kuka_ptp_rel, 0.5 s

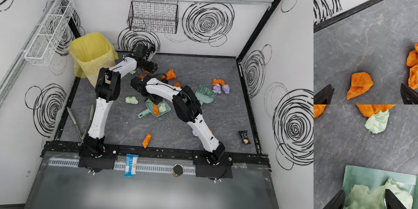R joints 52 139 116 -71 29 97, 343 3 49, 35 -34 -87, -69 -72 0, 54. L joints -19 141 117 -27 8 8, 578 69 66, 53 -35 -77, -53 -85 2, 92. Camera -198 -13 945, 48 2 -88, 6 -100 1

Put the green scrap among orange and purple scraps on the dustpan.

R: PTP_REL {A1 -0.07, A2 0.22, A3 -0.19, A4 0.05, A5 -0.04, A6 -0.09}
R: GRIP(13.0)
L: PTP_REL {A1 0.04, A2 2.44, A3 -0.26, A4 1.52, A5 0.27, A6 -0.33}
L: GRIP(92.4)
